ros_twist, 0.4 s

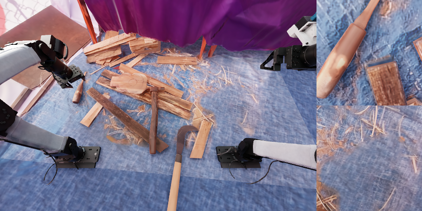R 275 -427 307, 47 1 -88, 0 -100 -1, 95. L 349 434 115, 20 11 -97, 61 -79 4, 68. Camera -34 1 616, 44 0 -90, 0 -100 0

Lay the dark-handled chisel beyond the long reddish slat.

right_twist: {linear: {x: 0.000, y: 0.000, z: 0.000}, angular: {x: 0.00, y: 0.00, z: 0.00}}
right_gripper: {position: 0.095}
left_twist: {linear: {x: -0.029, y: 0.094, z: -0.058}, angular: {x: 0.06, y: 0.02, z: -0.82}}
left_gripper: {position: 0.068}
